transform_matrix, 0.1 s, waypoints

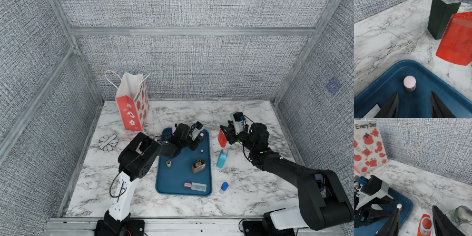R 408 -163 191, 82 51 -26, 53 -85 1, 44. L 437 -49 39, 55 -67 -50, -77 -64 0, 45. Camera -119 58 896, 63 1 -78, 1 -100 -1
right matrix: 0.220 0.525 0.822 0.408 0.143 -0.851 0.505 -0.163 0.965 0.006 -0.262 0.191; gripper: 0.044
left matrix: 0.322 -0.772 0.548 0.437 -0.385 -0.636 -0.669 -0.049 0.865 0.004 -0.502 0.039; gripper: 0.045

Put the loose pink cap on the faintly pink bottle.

right matrix: 0.220 0.522 0.824 0.408 0.141 -0.853 0.503 -0.163 0.965 0.006 -0.261 0.190
left matrix: 0.307 -0.779 0.547 0.439 -0.388 -0.627 -0.676 -0.049 0.869 -0.005 -0.494 0.041; gripper: 0.043
